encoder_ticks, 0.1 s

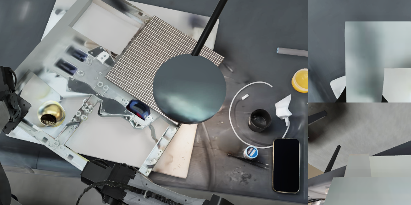R joints 72 131 102 -65 16 -79, 174 77 32, 25 -14 -96, 48 88 -1, 20. L joints 21 101 58 -34 -12 -42, 308 467 34, 13 28 -95, 90 -44 -1, 27. Camera 41 20 1076, 33 4 -94, 13 -99 0
2872,3537,3214,1305,2234,1151,20,2285,3196,2707,1661,1906,1575,27

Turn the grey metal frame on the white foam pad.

2934,3616,3371,1199,2123,1339,0,2265,3240,2774,1688,2019,1743,0
